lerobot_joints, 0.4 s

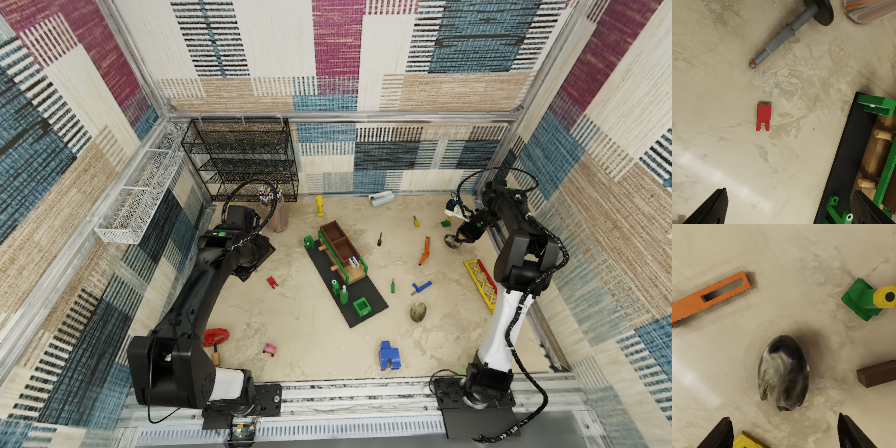R joints -16 130 114 -64 -15 -62, 475 -401 83, 22 19 -96, 72 -69 3, 63. L joints -6 80 72 -58 0 -50, 324 274 187, 39 -4 -92, 64 -70 30, 75. Camera -111 61 889, 62 -2 -78, -3 -100 0
{"right_j1.pos": -16.1, "right_j2.pos": 129.6, "right_j3.pos": 114.2, "right_j4.pos": -64.2, "right_j5.pos": -14.7, "right_j6.pos": -61.9, "right_grip.pos": 67, "left_j1.pos": -5.8, "left_j2.pos": 79.9, "left_j3.pos": 71.8, "left_j4.pos": -57.8, "left_j5.pos": 0.2, "left_j6.pos": -50.3, "left_grip.pos": 80}

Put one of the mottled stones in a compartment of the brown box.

{"right_j1.pos": -16.5, "right_j2.pos": 130.3, "right_j3.pos": 114.6, "right_j4.pos": -64.7, "right_j5.pos": -15.4, "right_j6.pos": -62.2, "right_grip.pos": 67, "left_j1.pos": -5.8, "left_j2.pos": 79.9, "left_j3.pos": 71.8, "left_j4.pos": -57.8, "left_j5.pos": 0.2, "left_j6.pos": -50.3, "left_grip.pos": 80}
